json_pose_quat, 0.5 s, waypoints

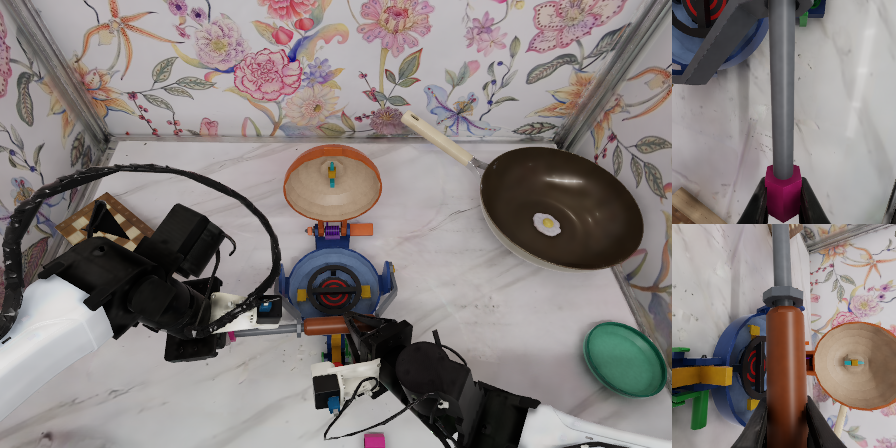R 228 -25 126, 73 57 -38, 46 1 89, 25. L 215 164 130, 12 -22 -97, -99 -8 -10, 22. Camera 8 8 696, 58 -1 -81, 0 -100 1
{"right": {"position": [0.228, -0.025, 0.126], "rotation": [0.171, 0.462, 0.690, 0.531], "gripper": 0.025}, "left": {"position": [0.215, 0.164, 0.130], "rotation": [0.038, 0.726, -0.677, 0.118], "gripper": 0.022}}

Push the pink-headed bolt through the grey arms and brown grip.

{"right": {"position": [0.223, -0.020, 0.126], "rotation": [0.153, 0.459, 0.691, 0.537], "gripper": 0.000}, "left": {"position": [0.220, 0.124, 0.133], "rotation": [0.072, 0.701, -0.692, 0.155], "gripper": 0.000}}
